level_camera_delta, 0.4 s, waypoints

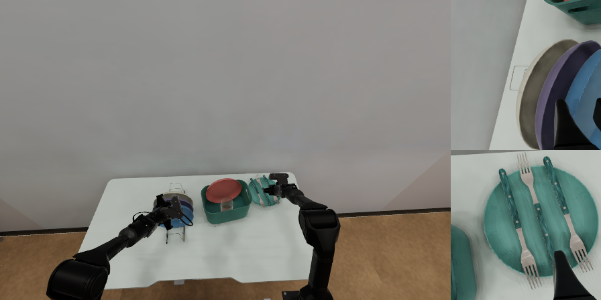R 270 901 594, -2 83 55, 100 0 2, 31. L -217 825 454, 20 67 72, 31 65 -69, 26. Camera 1056, 1 72 70, 100 -2 0

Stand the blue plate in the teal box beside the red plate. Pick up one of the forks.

R500500500500500500499 L439509465521483500501
